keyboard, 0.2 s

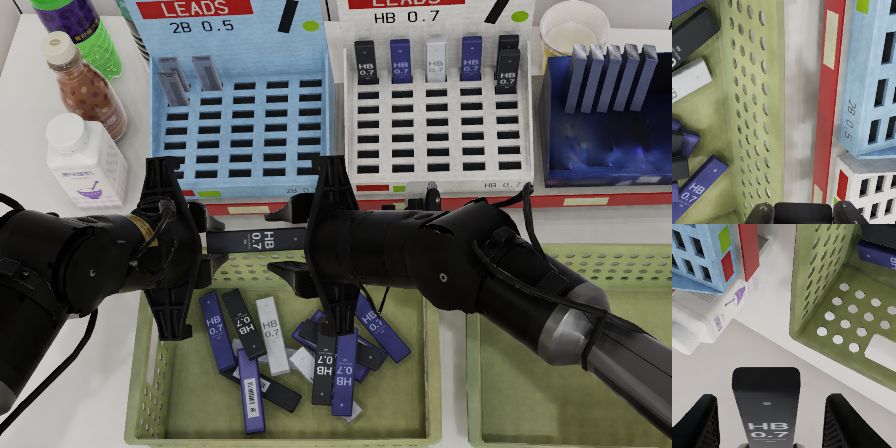R -116 696 337, -68 63 37, 0 50 -86, 35. L -180 689 336, 25 85 45, -2 -46 89, 19. Camera 879, -9 89 45, 99 10 0

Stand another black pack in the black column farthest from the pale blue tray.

L> x12
